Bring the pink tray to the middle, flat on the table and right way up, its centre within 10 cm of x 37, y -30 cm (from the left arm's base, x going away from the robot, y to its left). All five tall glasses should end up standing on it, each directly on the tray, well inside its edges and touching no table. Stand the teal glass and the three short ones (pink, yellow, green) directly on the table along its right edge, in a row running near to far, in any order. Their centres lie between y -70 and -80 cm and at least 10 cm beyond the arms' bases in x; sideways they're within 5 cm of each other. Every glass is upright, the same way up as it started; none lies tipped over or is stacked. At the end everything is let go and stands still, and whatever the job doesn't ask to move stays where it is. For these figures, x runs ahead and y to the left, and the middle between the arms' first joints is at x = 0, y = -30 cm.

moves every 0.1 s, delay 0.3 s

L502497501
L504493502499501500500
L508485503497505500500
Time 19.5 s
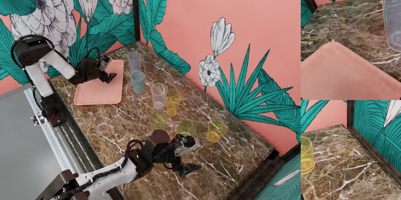C551 R544678328594532513515495401092 L443707476556541572571522433093

L512477504495508500500
L516467504491515501500
L518466502487520504500
L518468496484525507500
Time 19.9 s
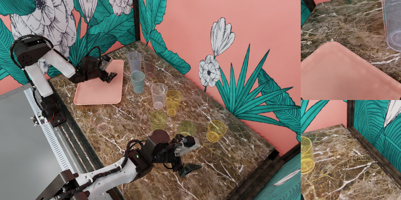C551 R544678328594532513515495401092 L444706476556544571570521432093

L517473489481529510500
L515477483479531513500
L513478480479533514500
L510487478481531514500
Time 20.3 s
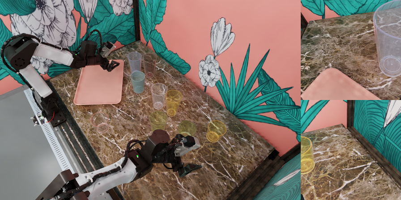C551 R544678328594532513515495401092 L450690482566548558559516421093

L506499476481529515500
L506513476483524514500
L509518480486520511500
L509520483490513507500
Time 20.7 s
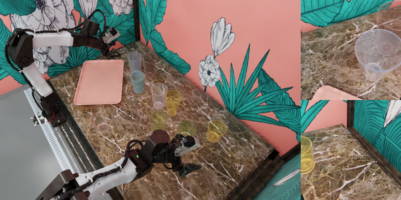C551 R544678328594532513515495401092 L456677483573559534535510407093

L509519487493509504500
L506511489495506502500
L506504492497504500500
L505499492498504499500
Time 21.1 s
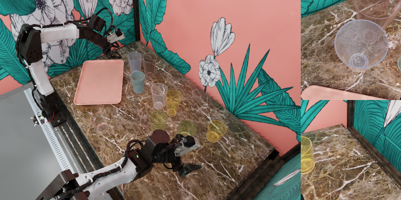C551 R544678328594532513515495401092 L459681481570570516520502402093

L505498492498504498500
L505498493498503498500
L505498493498503498500
L504498494498503499500
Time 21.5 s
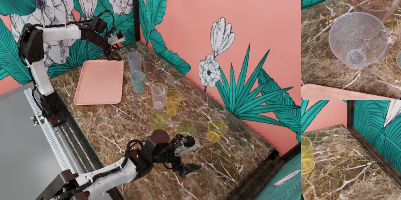C551 R544678328594532513515495401092 L459683480568572514519501402093

L503499496
L501499498
hold
L499503499
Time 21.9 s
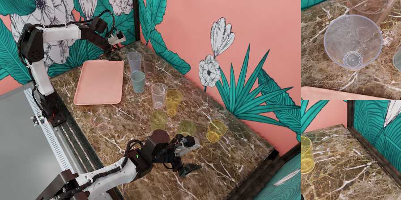C551 R544678328594532513515495401092 L460682479570571511516500401093

L499502500
hold
hold
hold
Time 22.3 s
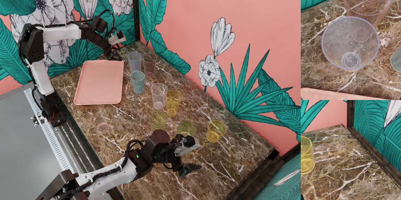C551 R544678328594532513515495401092 L460682478570571510515499401093

R498499503 L509503502
R496499507 L518506504
R491497516500499501500 L532517506
R487496522500498501500 L540526509
R481492532500496502500 L543532513502497499500
R478487539500494503500 L542533516503495498500
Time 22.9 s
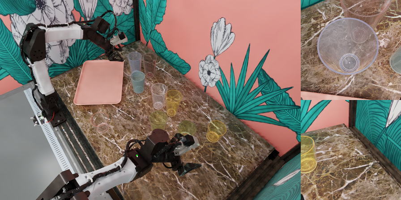C551 R543678330593532515517495402092 L463684478570571508513498401093

R473485549500489505500 L534523517505495497500
R469487553499486507500 L527512517505495496500
R465492555497485509500 L518500515505495496500
R462496557496484509500 L511493513505496496500
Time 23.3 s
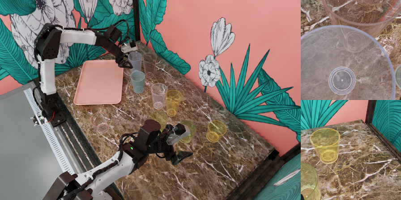C551 R536677343590536525529494404092 L475698477568573504511495401093

R459499558495483510500 L506492510504496497500
R458501558495483510500 L504494509504496498500
R456502558495483510500 L503495509504496499470
R455502559494482510500 L503495508504496499470
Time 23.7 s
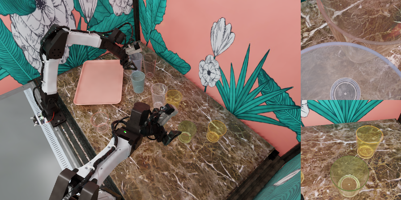C551 R524674362581542541547495412092 L480701479569572506512496401093

R454503559494482510500 L501491507503496499482
R454503559493481509500 L499486506502496499486
R453505558493481509500 L487479510502490499486
R452507558493481508500 L474473513502484498486
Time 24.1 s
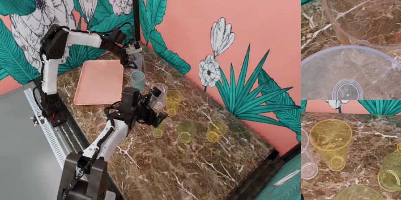C551 R509675382567552554565495424092 L480700480569572508514497401078

R452509558492480507500 L453466518502475498490
R452511559492479506500 L436459522503468498490
R457513557491479506500 L427458530504462497490
R461516554491479505500 L424463533504460497490
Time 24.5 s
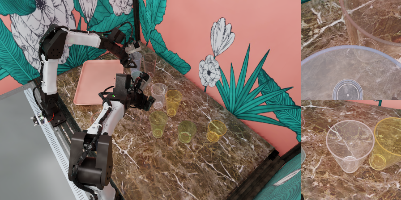C551 R495677402550560562579497439092 L477700481566573514523497403078

R470519547492481504500 L431475527503463498490
R476521541493484503500 L438484522502466499490
R486521532494488502500 L453497516501474499490
R492519526496492501500 L464507511501480499490
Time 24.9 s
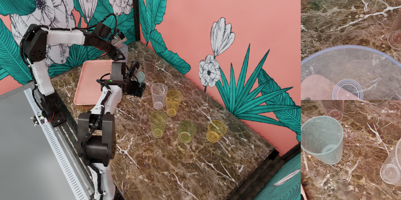C551 R483681421533567566590498456092 L457689489558572538555500416078

R496514517498495500500 L477510507501487499490
R499509512499497500500 L487506506503492498490
R500502508 L494496507504495497490
R501497508 L496491508505497496490
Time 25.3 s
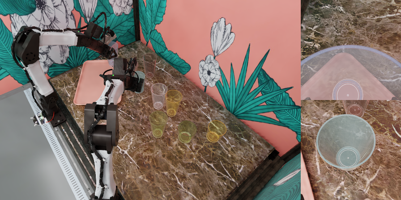C551 R479689432525571565594499466092 L444691492546574550573500432078

R501495506 L496490507505497497490
R501496506 L495492506504498497490
R501497505 L495493505503498498490
R502497505 L494494504503498498490
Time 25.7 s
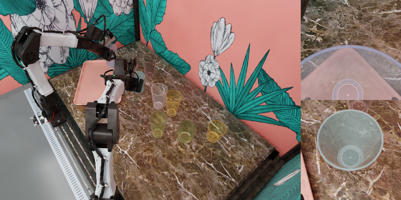C551 R478691433523572565595498468092 L443693492545574551575500434078

R501498504 L495493503503498498490
R500500503 L497492502503499498490
L499492502
L500494502
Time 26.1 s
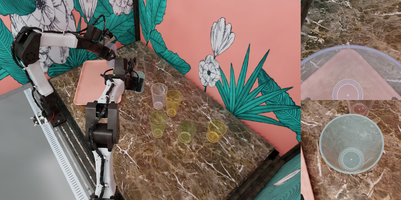C551 R478690434523572566595499468092 L442693493545573552576500435078

hold
hold
hold
hold
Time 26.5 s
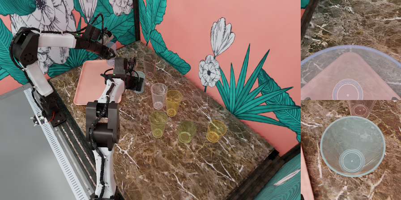C551 R478690434523572566595498468092 L442691494546570554576500436078

R502503506 L500508498
R504507513 L500516496
R507519524 L500521494
R510530529 L502522494
R513537531 L504515496
R513538531 L505510498
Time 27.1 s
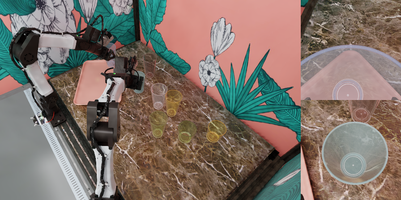C551 R478691438523571567595499469092 L441694493545571554577500436078

R510527524 L506506499500500500515
R506517518 L506505499500500500515
R503505509 L506506498499501500513
R501499505 L505508496
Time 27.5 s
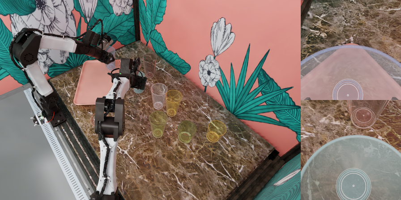C551 R482703448523572565595498468092 L440698492545571555577501436078

R500498501 L503507493497501502500
L501505491497501502500
R500501499499500500470 L497499487497501502500
R500501499499500500470 L493492483497501502500
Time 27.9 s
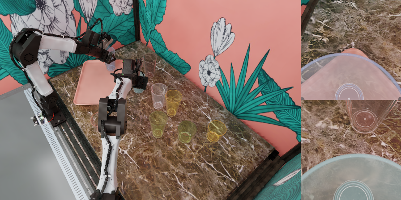C551 R484706451523572566595498468092 L440696493545569557578501437090

R500495499500500500484 L488484478496501502500
R500489499500500500486 L485482474496501503500
R501472497500500500486 L483485472495501504500
R503456495500499500486 L482487471494502505500
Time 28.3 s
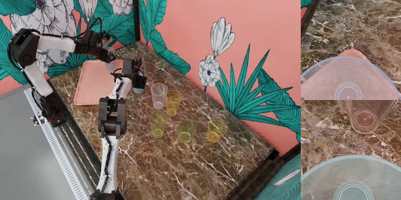C551 R484706451523572566595498468077 L440693492546567558578501437090

R508432488 L489493467493504505500
R512415480503498499490 L497497464493506506500
R523405465503497499490 L510501457493510506500
R531391455505497499490 L517503452494513506500
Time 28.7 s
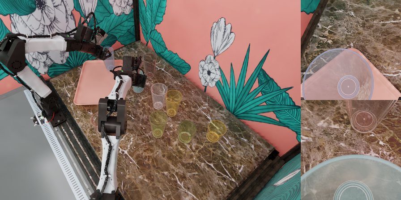C551 R484701450522574564595498469077 L436683486547566559578501437090

R542390448507498499490 L523502445495515505500
R549398443508499499490 L527501441495517505500
R555422438506499499490 L528502438496518505500
R556444435504499499490 L528503439496519506500
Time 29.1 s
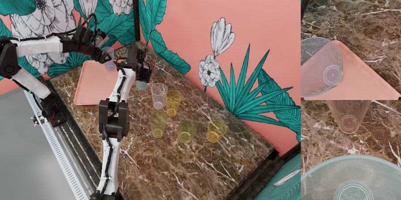C551 R492684442521576561596498471077 L440681474552568551570501428090

R557467434501499499490 L528502440497519505500
R556478436501499499490 L528499440497519505500
R555484437502498499490 L529500440498519505500
R553484438504498499490 L529503440498518506500
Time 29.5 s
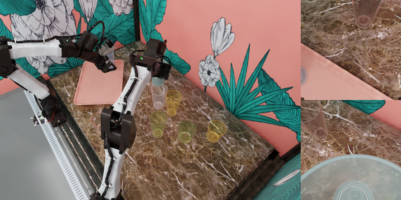C551 R514662423524573564594498466077 L452680454561570537552500414090

R552484439505498498490 L529507441498518506500
R552483440506498497490 L528509441499518507500
R550486441506499496490 L528508441499518506500
R549489441506499496490 L529507440500518505500
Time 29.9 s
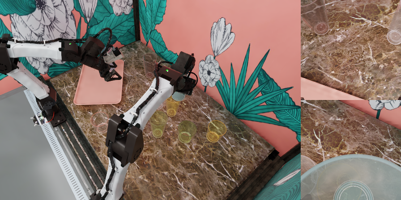C551 R537664401525576560592499461077 L463677433569569522531500405090

R548493442506499496490 L529507440500518504500
R548495443506499495490 L530507440500518503500
R548505446506498495490 L531506440500518502500
R550517449505498496490 L533505439500519501500
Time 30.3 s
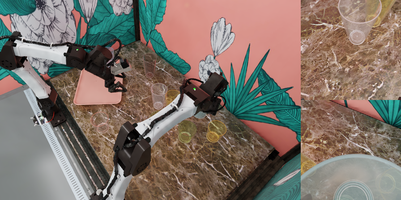C551 R558666379529576558589501455077 L473677413571570507510500401090

R550536456504496498490 L532505442501518501500
R549550461503494499490 L530506445500518501500
R539553473503493498490 L527511453500515501500
R531548483504492496490 L525514460500513501500
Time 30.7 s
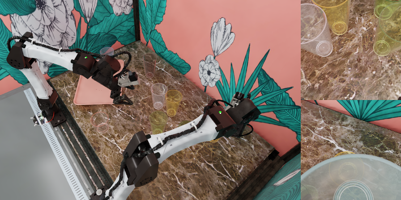C551 R577669357534574558587499450077 L483678395570571495493500400090

R519535496505492494490 L521519472500509502500
R509532506506492495490 L519520480500507502500
R501525509505494496490 L514517486500505502500
R500518509505495497490 L511513489500504501500
